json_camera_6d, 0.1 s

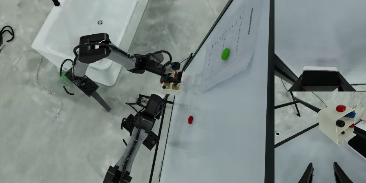R 136 68 952, 50 -24 83, 19 -91 -38, 38. L 220 -78 908, 93 30 22, -24 93 -26, 54. Camera 1976, 0 -27 -96
{"right": {"position": [0.136, 0.068, 0.952], "rotation": [-0.846, -0.349, 0.404, 0.193, -0.906, -0.377], "gripper": 0.038}, "left": {"position": [0.220, -0.078, 0.908], "rotation": [0.283, -0.189, -0.940, -0.244, 0.934, -0.261], "gripper": 0.054}}

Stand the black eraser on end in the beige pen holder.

{"right": {"position": [0.136, 0.068, 0.952], "rotation": [-0.846, -0.347, 0.405, 0.192, -0.906, -0.377], "gripper": 0.037}, "left": {"position": [0.232, -0.064, 0.947], "rotation": [0.285, -0.205, -0.936, -0.221, 0.937, -0.272], "gripper": 0.013}}
